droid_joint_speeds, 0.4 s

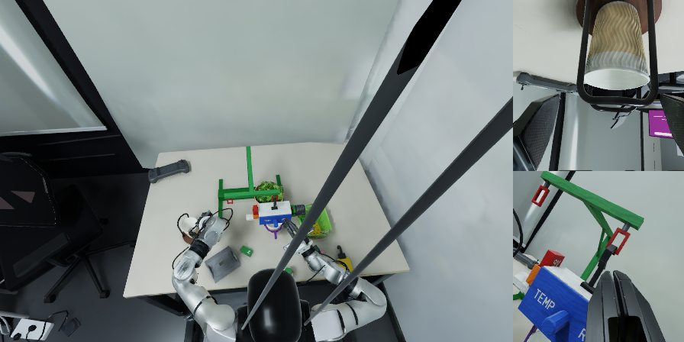R joints -26 -68 32 -34 26 -9 -27, 307 -78 269, 77 53 36, 28 -79 54, 0. L joints -77 58 -69 17 49 6 -81, 385 274 124, 41 59 -69, -85 52 -6, 81. Camera -59 41 1023, 62 -3 -78, -6 -100 -1

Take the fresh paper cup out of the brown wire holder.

[0.00, 0.00, 0.00, 0.00, 0.00, 0.00, 0.00, 1.00, -0.07, -0.15, -0.15, 0.30, 0.04, -0.06, 0.02, 0.00]
